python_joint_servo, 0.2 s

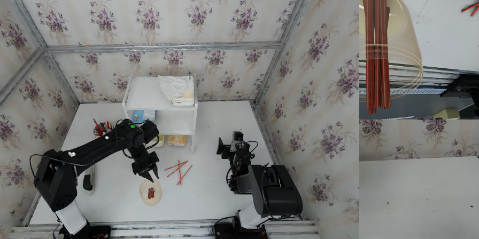R joints -1 89 13 65 0 2, 367 -313 126, 98 -3 -19, -4 -100 -4, 93. L joints -41 102 84 -74 31 -65, 180 31 150, -37 -36 -86, 44 -88 18, 20. Camera -128 -65 875, 64 -1 -77, -2 -100 0
right.servo_j([-0.022, 1.558, 0.222, 1.135, 0.002, 0.040])
right.gripper.move(0.093)
left.servo_j([-0.718, 1.786, 1.465, -1.297, 0.545, -1.131])
left.gripper.move(0.020)

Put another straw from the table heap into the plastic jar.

left.servo_j([-0.895, 1.852, 1.566, -1.092, 0.078, -1.237])
left.gripper.move(0.021)
